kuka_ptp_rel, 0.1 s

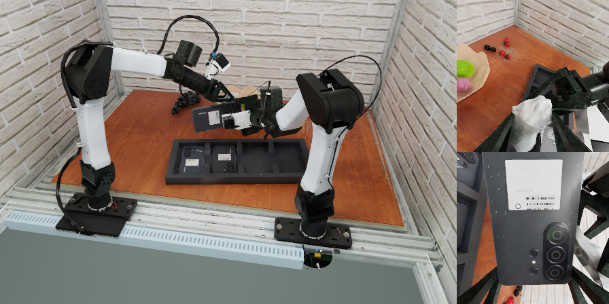R joints 29 88 36 36 -15 -90, 361 -52 158, 68 67 -28, 25 14 96, 78. L joints -30 98 75 -15 35 7, 361 -16 215, 27 -82 -50, -86 -45 26, 49. Camera -601 -174 701, 80 13 -59, 16 -99 0

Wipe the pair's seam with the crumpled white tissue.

R: PTP_REL {A1 -0.17, A2 0.09, A3 0.06, A4 -0.14, A5 -0.25, A6 0.61}
R: GRIP(37.9)
L: PTP_REL {A1 0.19, A2 -0.78, A3 -0.95, A4 0.14, A5 -0.06, A6 -0.11}
L: GRIP(5.7)
